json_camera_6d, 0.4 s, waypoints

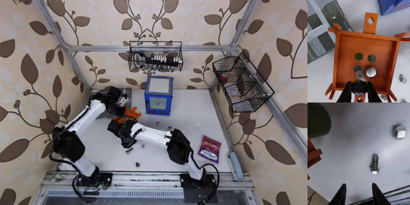R -165 240 817, -17 47 87, 64 72 -26, 40. L -211 77 870, 16 39 91, 92 27 -28, 24. Camera 895, -2 -63 -78
{"right": {"position": [-0.165, 0.240, 0.817], "rotation": [0.751, -0.508, 0.421, 0.637, 0.725, -0.263], "gripper": 0.040}, "left": {"position": [-0.211, 0.077, 0.870], "rotation": [0.357, -0.881, 0.311, 0.919, 0.273, -0.283], "gripper": 0.024}}

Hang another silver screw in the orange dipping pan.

{"right": {"position": [-0.153, 0.266, 0.833], "rotation": [0.733, -0.541, 0.412, 0.680, 0.596, -0.428], "gripper": 0.040}, "left": {"position": [-0.216, 0.071, 0.869], "rotation": [0.357, -0.886, 0.297, 0.924, 0.288, -0.250], "gripper": 0.000}}
